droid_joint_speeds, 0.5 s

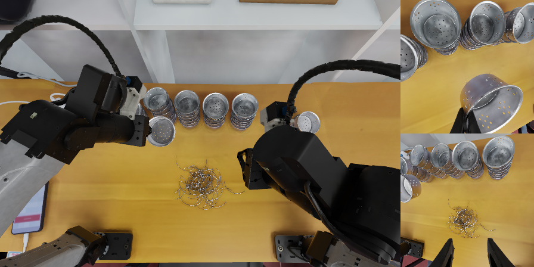R joints 54 73 83 -68 13 49, 207 -93 278, 49 28 -83, 9 -96 -27, 41. L joints -25 81 77 -61 9 -18, 287 147 213, 32 -32 -89, -21 -94 26, 6. Camera 99 11 699, 35 0 -94, 1 -100 0

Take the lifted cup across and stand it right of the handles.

[0.16, 0.15, -0.07, 0.25, 0.07, 0.15, 0.63, -0.36, 0.09, 0.03, 0.03, -0.12, -0.34, 1.00]
